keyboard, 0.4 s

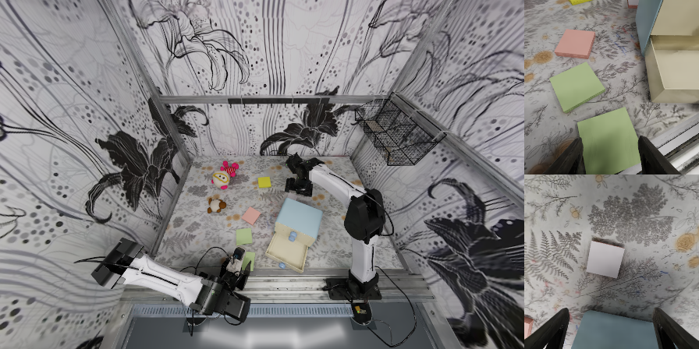R 175 687 450, 2 98 18, 97 2 -23, 80. L -81 726 143, 35 59 73, 91 -1 -42, 55. Camera 799, 0 77 64, 100 0 0

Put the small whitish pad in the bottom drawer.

R> f28 w19 k3 e5 L> a1 f1 j1
